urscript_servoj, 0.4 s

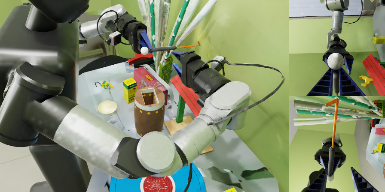R joints -66 -42 37 -66 34 -78 91, 397 31 421, -20 98 -6, 15 -3 -99, 46. L joints -6 53 8 -125 -48 -53 62, 320 82 435, 18 -98 -1, 0 1 -100, 13. Camera 169 -611 851, 14 73 -67, 98 -19 0
servoj([-1.1498, -0.7385, 0.6420, -1.1530, 0.5875, -1.3617, 1.5804]) # right
rq_move(142) # right
servoj([-0.1046, 0.9171, 0.1456, -2.1845, -0.8444, -0.9335, 1.0829]) # left
rq_move(223) # left

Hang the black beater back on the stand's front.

servoj([-1.1640, -0.7567, 0.7013, -1.1294, 0.4692, -1.3170, 1.6606]) # right
rq_move(144) # right
rq_move(255) # left
